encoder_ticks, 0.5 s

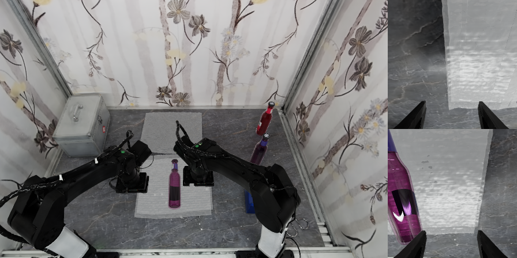R joints 43 103 81 -65 1 43, 251 -73 98, 5 2 -100, 0 -100 -2, 63. L joints -30 92 63 -60 1 -32, 236 165 73, 0 0 -100, 1 -100 0, 65. Camera -120 -48 891, 63 -1 -78, -1 -100 1
2532,3214,2967,1313,2063,2535,63,1702,3099,2763,1361,2065,1682,65

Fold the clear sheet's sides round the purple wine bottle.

2494,3203,2894,1337,2044,2482,62,1700,3114,2779,1360,2067,1671,65
